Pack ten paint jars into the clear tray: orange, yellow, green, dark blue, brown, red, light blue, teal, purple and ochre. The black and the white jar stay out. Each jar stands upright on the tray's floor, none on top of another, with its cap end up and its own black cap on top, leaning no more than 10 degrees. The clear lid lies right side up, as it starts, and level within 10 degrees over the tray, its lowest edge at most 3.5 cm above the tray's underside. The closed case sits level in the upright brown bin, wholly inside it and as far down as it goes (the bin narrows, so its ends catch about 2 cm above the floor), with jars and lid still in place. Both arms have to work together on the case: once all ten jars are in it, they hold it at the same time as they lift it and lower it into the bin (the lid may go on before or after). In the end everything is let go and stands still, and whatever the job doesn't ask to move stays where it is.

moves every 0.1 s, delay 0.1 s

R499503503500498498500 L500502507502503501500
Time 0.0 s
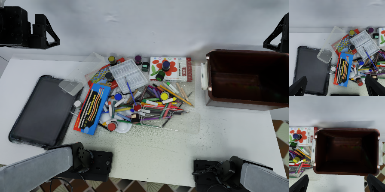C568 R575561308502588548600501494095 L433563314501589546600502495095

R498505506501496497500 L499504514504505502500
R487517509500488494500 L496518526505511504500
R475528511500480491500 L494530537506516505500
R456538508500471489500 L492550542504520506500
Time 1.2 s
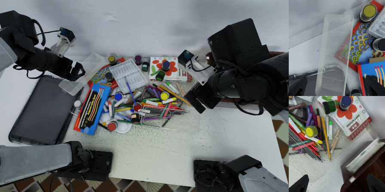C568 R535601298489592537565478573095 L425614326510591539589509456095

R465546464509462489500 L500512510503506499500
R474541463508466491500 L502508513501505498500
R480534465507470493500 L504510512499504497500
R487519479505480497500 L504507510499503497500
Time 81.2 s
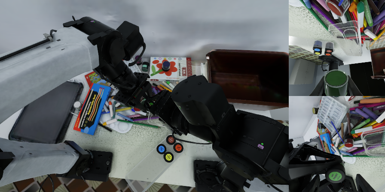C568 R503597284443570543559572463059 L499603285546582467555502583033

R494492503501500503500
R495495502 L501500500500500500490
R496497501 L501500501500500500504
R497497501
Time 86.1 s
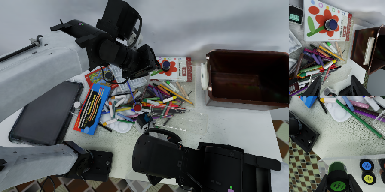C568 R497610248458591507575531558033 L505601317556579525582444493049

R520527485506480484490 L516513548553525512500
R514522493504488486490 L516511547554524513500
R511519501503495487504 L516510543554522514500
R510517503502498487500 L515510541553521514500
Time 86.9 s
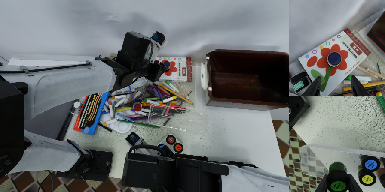C568 R499619243473596502567517572033 L511617331556565551574489433049

R508501504502500496490 L506502517514502503500
R508501504502500496493 L507502516510501502500
R508501504502501496493 L506504514507500502500
R508501504502501496493 L505502513507500502500
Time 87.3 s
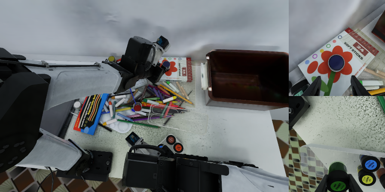C568 R499619243473596502567517572033 L512622332555564553571497430049

R508501504502501496490 L505494513508500500500
R508501504502501496490 L505491513508500499500
R508501504502501496490 L504490512508499499500
R508501504502501496504 L504490512508499499500
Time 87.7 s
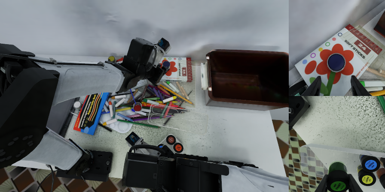C568 R499619244474596502567517572033 L512623333555565552571498429049

R507501503502501497500 L504490511508499499500
R506501502501501497490 L503491511508499499500
R504500501 L503491511508499500500
R502500501 L503491511507499500500
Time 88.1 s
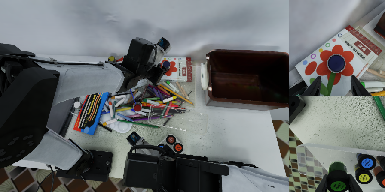C568 R501619244476597504568514572033 L513623333555565553571498429049

R502500501500500499504 L503492510507499500500
R502501501500500500490 L503492510507499500500
R502501500500500500493 L502493510507499500500
R502501500500500500493 L502492510507499500500
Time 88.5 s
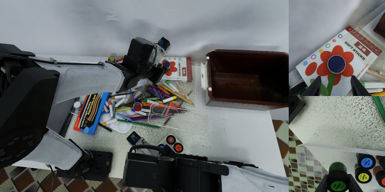C568 R501619244476597504568514572033 L513623333555565553571498429049

R502501500500500500493 L502493510507499500500
L502493510507499500500
L502493510507499500500
L502492510507499500500
L502492510507499500500
L502493509506500500500
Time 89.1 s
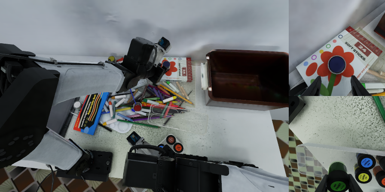C568 R501619244476597504568514572033 L513623334554564554571499430049

L503494508505500499500
L503494507505500499500
L503494507505499499500
L503493507505499499500
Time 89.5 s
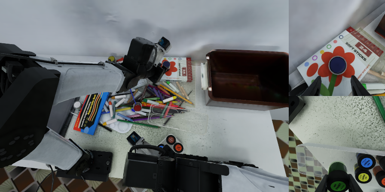C568 R501619244476597504568514572033 L513623334554564554571499429049

L502494507505499499500
L502494507505499499500
L502494507505499499500
L502495506504499500500
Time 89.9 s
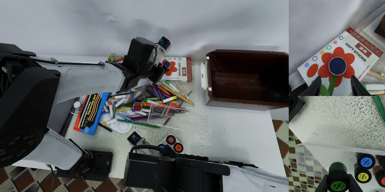C568 R501619244476597504568514572033 L513622334555563555571500429049

L501495506504499500500
L501495506504500500500
R499501500500500499490 L504496507503500500500
R500502500 L507497508503501500500
R500506501500500497490 L510500509502501500500
R500509501499500495490 L511505507501502501500
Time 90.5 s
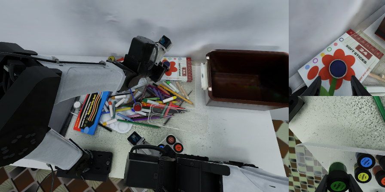C568 R501619244476597504567514573033 L514622336555563555571500429049

R499512501499500493504 L511508507
R498513501499500492500 L510508507500501501500
R496515502499501491490 L509510508
R493516502499501490490 L509511509500501501500
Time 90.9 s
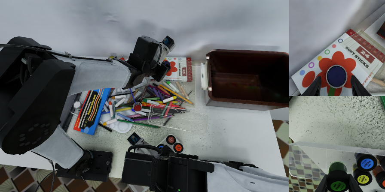C568 R503624244485599503568508573033 L517626337554565553570500429049

R492516503499501490490 L507510507
R493515504499501491504 L506507505501501501500
R497510508499503494490 L504502503
R500507511499506495493 L504499504
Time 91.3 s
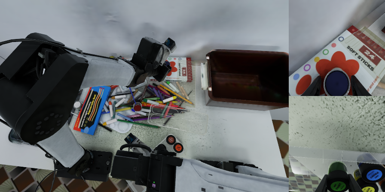C568 R501629244494600502569503572033 L518629338553567552570499429049

R501505514499507496493 L503498504502501500476
R502505515499508496493 L503498503502501500476
R501504512499506497490 L502499503502501500487
R501503509500505497490 L502499503502501500493
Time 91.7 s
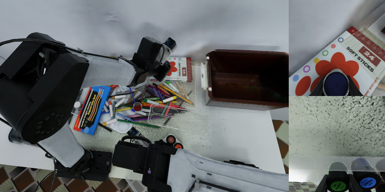C568 R502631249497600501574502567033 L518629338554567552570499428033

R501503505500503497514 L501499502502501500493
R501503503500502497507 L501498501502501500493
R501503503500502497500 L498486498503500498490
R501503503500502497500 L495475494505500496490
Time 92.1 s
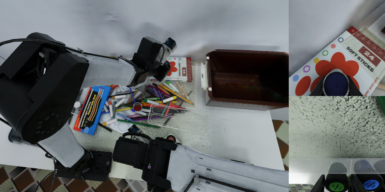C568 R502631249497600501575502566042 L518629338554567551570499428033

R501503503500502497500 L493468487500499494490
R501503502500501497500 L493462482496499492490
R502497501500501500500 L494466476484496489490
R503491501501501503500 L491476468473494488490
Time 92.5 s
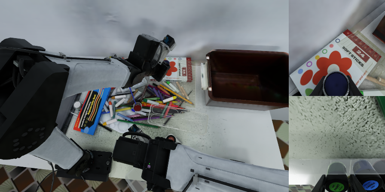C568 R502631250497600501575501566040 L517622334556566550570495429033

R500481501502502510500 L488480462463492487490
R498472500503502515500 L486476463459489486490
R494472505503508518520 L486469462458487485490
R489476509501513520520 L487467459457486485490
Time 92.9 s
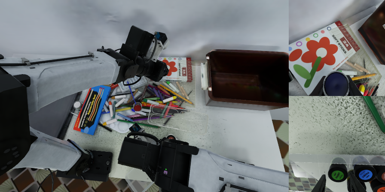C568 R502624250484599504575509566044 L514616325561573532573465442033

R488475519500521524511 L487469455455485486490
R485469526499526530500 L487472454453484487490
R484459532499529536500 L487472454452483488490
R484453534500529540500 L487472454452483488490
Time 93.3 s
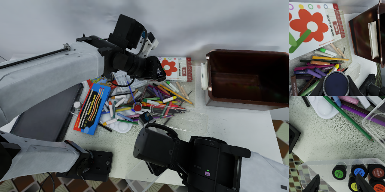C568 R501613258458589515582531548059 L509607312567573509573435481033

R488451534500528542500 L488471455451482489490
R491450534501526543500 L488470455451482489490
R496449533502524544500 L489471456450482490490
R499448532504522544500 L490471457450482490490
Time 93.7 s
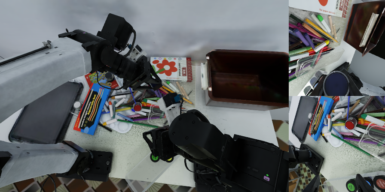C568 R502600269433565535574562525059 L505601301574566490566430526033

R505450528506519542500 L490474458448482491490
R509452524507517540500 L490477458447483492490
R510459518507512532500 L489482461449484493490
R509466513507508525500 L490484465452485493490
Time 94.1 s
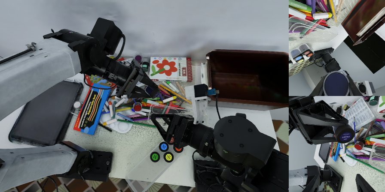C568 R508590277424534555551584518059 L503595292582553477553446566033

R502472508504504516500 L491488473462488494490
R496480505501500509500 L493490480472491495490
R489488505498498503500 L495492486482494496490
R484493507495497500500 L497493489489496497490
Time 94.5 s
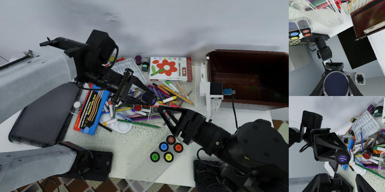C568 R510587279424526559544588517059 L501594287586543473544465583033

R485492507496498500500 L498494491492498497490
R487488505498498502500 L498495493494499497490
R490483503500498504500 L498496494495499498490
R492481502502498505500 L498497494495499498490
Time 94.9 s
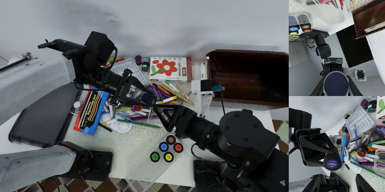C568 R507591281426535557549586511059 L501593286587541472542468585033

R492480502502498505500 L498497494496499498490
R493481501502498505500 L498497494496499498490
R493482501502498505500 L498497494496499498490
R493482501502498505500 L498497494496499498490
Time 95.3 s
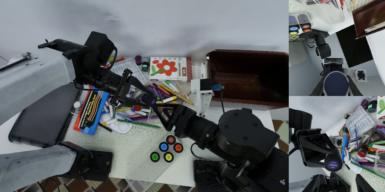C568 R507590281426535557549586511059 L501593286587541472542468585033

R493482501502498505500 L498497494496499498490
R493482501502498505500 L498497495496499498490
R493482501502498505500 L498497495497499499490
R493483501502498505500 L498497495497500499490
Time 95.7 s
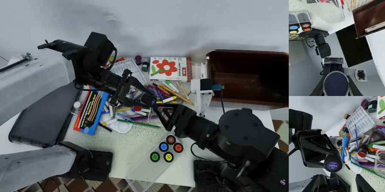C568 R507590281426535557549586511059 L501592286587540472541469586033

R494485501502499505500 L498498495497500499490
R496490500501499504500 L498498496497500499490
R497493500 L499498496
R497494500 L499498497
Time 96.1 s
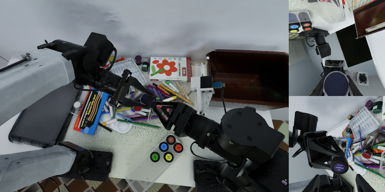C568 R506587282424532557547588512059 L500592286587540472541470586033

R498495500 L499498497
R498495500 L499498497
R498495500 L499498497
R498495500 L499498497
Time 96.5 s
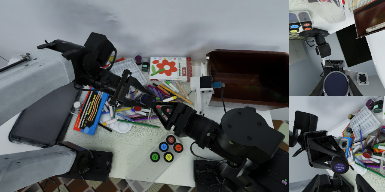C568 R506587281424532556546588512059 L500592286587540472541470586033

R498495500 L499498497
R498495500 L499499498
R498495500 L499500498
R498495500
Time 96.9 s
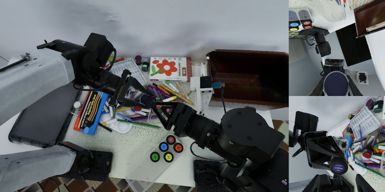C568 R506587281424532556546588512059 L500592285588539471541471587033

R498495500
R498495500
R498495500
R498495500
R499496500
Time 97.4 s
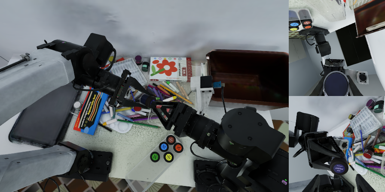C568 R506586282424531557546588512059 L500592285588539471541471587033

R499498500
hold
hold
R498501501499499499500
R496502502498499498500
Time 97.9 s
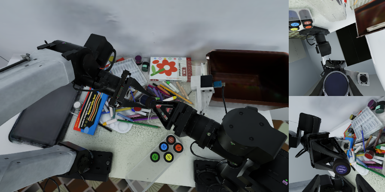C568 R505586282424531556545588513059 L500592285588539471541471587033

R493506504496499495500
R491510506495499494500
R489511507495499493500
R489510507495499494500
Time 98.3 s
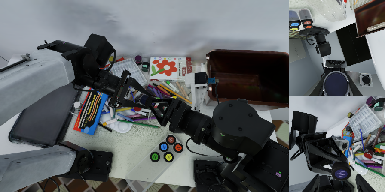C568 R502589284425539554550586508059 L500592285588539471541471587033

R491507506496499495500
R494506505497500496500
R497503502499500498467
R499502500500500499467
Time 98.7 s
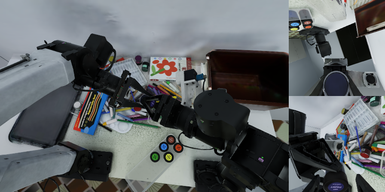C568 R500591285427545551555584504052 L500592285588539471541471587033

R500501500500500499482
R502504500500500498492
R502503500500500498492
R502503500500500498493
R502504500 L500500500500500500517
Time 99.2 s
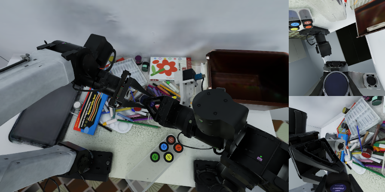C568 R499591285426544551554584505034 L500592285588539471541471587033

R502503500 L500499500500500500518
R502503500 L500500500500500500513
R502504500 L499501500
R505505498 L490499502502495500500
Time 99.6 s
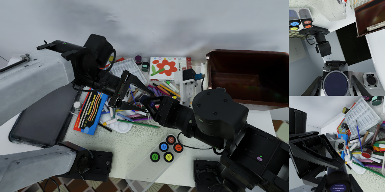C568 R499591285426544551554584505034 L500592285588538471541471587049

R507507496500501499490 L481496504504490499500
R511506492502500498490 L471493510511485500500
R514506488503500497490 L468490515517483501500
R510518479500494488490 L474497522524489506500
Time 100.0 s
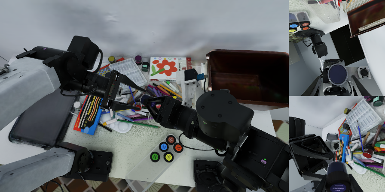C568 R500589284425541552552585507034 L492588287592538488527463589049

R506529472497489479490 L481506526529496513500
R501540460496481469490 L487516534533502519500
R499538452497476465490 L487519542538504523500
R504539446499471462490 L485518549542505526500
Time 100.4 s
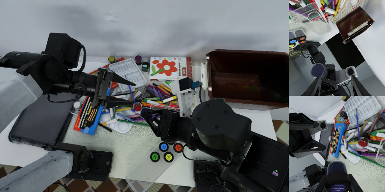C568 R498593274425553539562577514034 L488589292588547500528447580049

R511543445501470460490 L484519553544505527500
R522547446503468460490 L482519555544505528500
R528545447506466461490 L481518558545505529500
R532542453507467464490 L480516559544505530500
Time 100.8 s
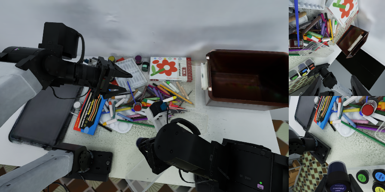C568 R496604256439578514576552539034 L483595303577562515545430555049

R533539458508468466490 L479515560544504531500
R528531471507476473490 L477515560543503531500
R522524481506482478490 L475516559542502532500
R515517494504490483490 L473516558540501532500
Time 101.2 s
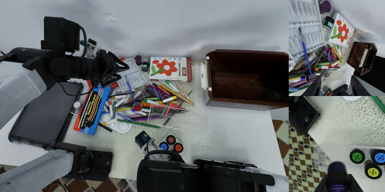C568 R501614241460592501570529565034 L478599315561571536566430526049

R510514500504495486490 L472512558540500532500
R509511504503498488490 L471508557540498533500
R511510504503498490490 L471505555540497533500
R512508504503499492490 L470501553540495533500
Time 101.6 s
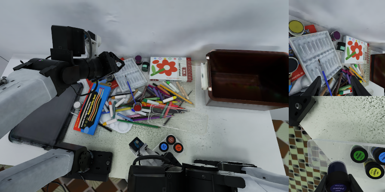C568 R500617239470595500568522570034 L471607326542571556584447504049

R512506504503499493490 L469498552539494533500
R512505504503499494490 L468496548538492532500
R512505504503499494490 L468493545537491531500
R512504504503499494490 L472497535531491527500
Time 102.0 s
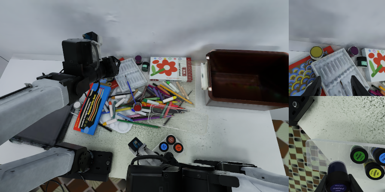C568 R500618239471596500568521570034 L463615335522564574596474494049

R512504504503499494490 L475501528526491524500
R512504504503499494490 L483499522519493517500
R512504504503499494490 L488497519514494512500
R512504504503499494490 L492492521511495507500
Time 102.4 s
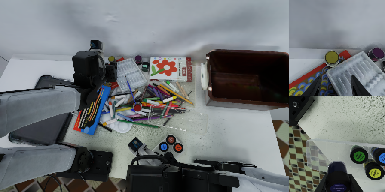C568 R500618239471596501568520570034 L457622338508557582600495494049

R511504503502500495490 L495493522509495505500
R508503502501500496490 L496495519507496504500
R505502501 L496492518506496503500
R503502501 L497486518508496503500
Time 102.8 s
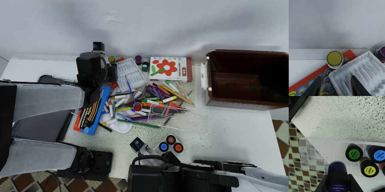C568 R502619240475597502569516571034 L457626340505557582600499494049

R502501501 L497484517508496502500
L497486515508496502500
L496487514508496502500
L496487514508496502500
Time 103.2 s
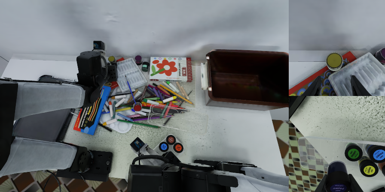C568 R503619240476597502569516571034 L457625341505557582600499494049

L496487514507496502500
L497487513507496502500
L497487513507496502500
L497487513507496502500
L496487513507496502500
L496487513507496502500
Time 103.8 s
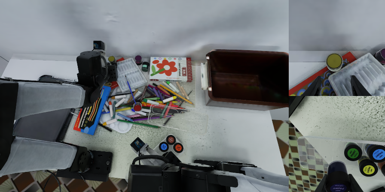C568 R503619240476597502569515571034 L457625341505556583600499495049

L497488512507496502500
L497489511506497502500
L498490510505497502500
L498490510505497502500
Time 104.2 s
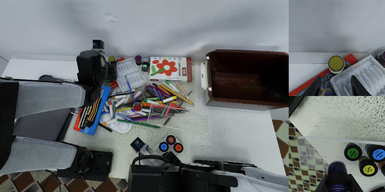C568 R503619240476597502569515571034 L456625342504555583600500496049

L498490510505497501500
L499491509505498501500
L499492508505498501500
L499492508505498501500
L499492509505498501500
L499492508504498501500
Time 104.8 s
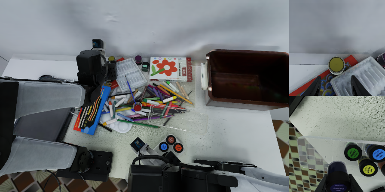C568 R503619240476597502569515571034 L456624342503555584600500496049

L499492508504498501500
L499492508504498501500
L499492508504498501500
L499492508504498501500
L499493507504498501500
L499495505503498501500
L499497503
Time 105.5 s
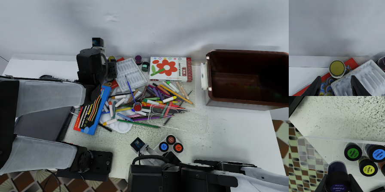C568 R503619240476597502569515571034 L456623344502553585600501497049

L499497502
L500497502
L500498502
L500498502
